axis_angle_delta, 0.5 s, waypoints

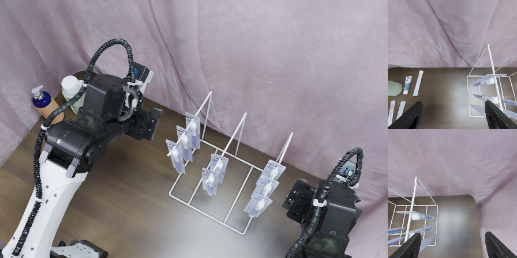R 345 -185 369, 74 -3 -67, -3 -100 1, 77. L 352 233 367, 74 0 -67, 0 -100 0, 78. Camera 64 -43 1063, 38 20 -91, 46 -89 0

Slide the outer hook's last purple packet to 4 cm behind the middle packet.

right position: 0.8 0.2 0.3; rotation: 0.23 -0.71 0.67 1.3; gripper: 7.8
left position: 0.6 0.0 0.1; rotation: 0.00 -0.91 -0.41 1.1; gripper: 7.8
